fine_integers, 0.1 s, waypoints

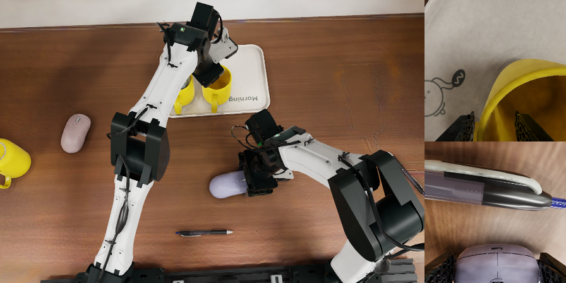R 244 -56 17, -10 36 -93, -98 -20 2, 60. L 526 30 84, 26 -18 -95, -78 -61 -10, 27. Camera 24 31 907, 35 -1 -94, -3 -100 -1
24432,-5624,1735,-22250,18299,4570,6010,52633,3001,8443,27354,-13591,4898,2746

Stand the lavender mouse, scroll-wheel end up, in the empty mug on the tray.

25601,-5003,3292,-22246,18260,4370,4016,52919,2973,8960,27437,-13565,5095,2830
